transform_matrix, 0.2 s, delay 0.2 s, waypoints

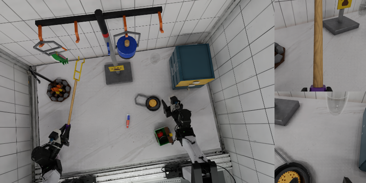R 412 -272 107, 86 26 -44, 27 -96 -5, 53. L 336 305 135, 83 -49 -27, -50 -86 2, 20. Camera 283 -74 1164, 19 -3 -98, -14 -99 0
right matrix: 0.438 0.269 0.858 0.412 0.075 -0.962 0.263 -0.272 0.896 -0.051 -0.441 0.107; gripper: 0.053
left matrix: 0.241 -0.503 0.830 0.336 -0.119 -0.864 -0.489 0.305 0.963 0.019 -0.268 0.135; gripper: 0.020

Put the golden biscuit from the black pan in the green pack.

right matrix: 0.660 0.288 0.694 0.422 0.172 -0.957 0.233 -0.203 0.732 -0.034 -0.681 0.107; gripper: 0.060
left matrix: 0.246 -0.507 0.826 0.337 -0.124 -0.862 -0.492 0.304 0.961 0.019 -0.275 0.135; gripper: 0.009
